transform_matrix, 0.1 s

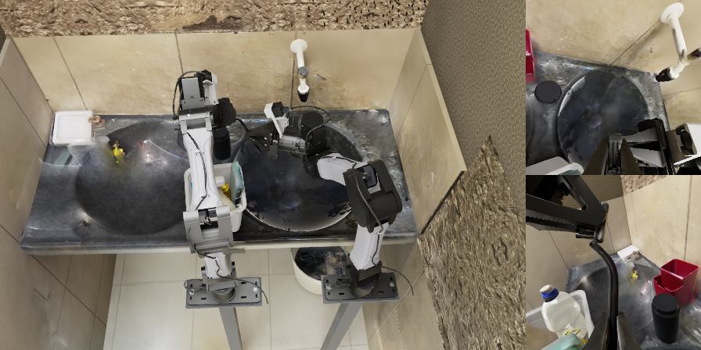R 367 104 248, 26 96 -3, 93 -26 -25, 8. L 381 153 327, 64 -44 -63, -9 -85 51, 11. Camera -437 95 1290, 54 -2 -84, -4 -100 0
right matrix: 0.248 0.932 0.264 0.367 -0.040 -0.262 0.964 0.104 0.968 -0.250 -0.028 0.248; gripper: 0.008
left matrix: 0.763 -0.087 0.641 0.381 0.275 -0.853 -0.443 0.153 0.586 0.514 -0.627 0.327; gripper: 0.011

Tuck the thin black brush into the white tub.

right matrix: 0.247 0.932 0.263 0.367 -0.040 -0.262 0.964 0.104 0.968 -0.249 -0.027 0.248; gripper: 0.001
left matrix: 0.763 -0.088 0.640 0.380 0.279 -0.849 -0.450 0.151 0.583 0.522 -0.623 0.329; gripper: 0.005
